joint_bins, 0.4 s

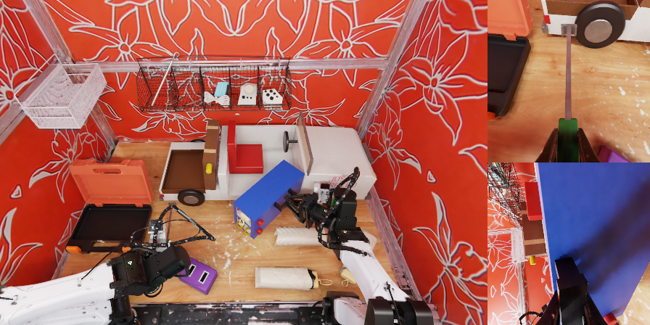R joints -2 61 28 9 -49 72, 303 -190 179, 62 73 -29, -20 -20 -96, 21. L joints -64 54 30 -45 -45 -61, 186 196 105, 74 8 -67, 10 -99 0, 18. Camera -127 -54 874, 65 1 -76, 0 -100 -1

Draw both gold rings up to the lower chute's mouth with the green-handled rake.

128 128 128 128 128 128 0 167 155 139 124 126 107 0
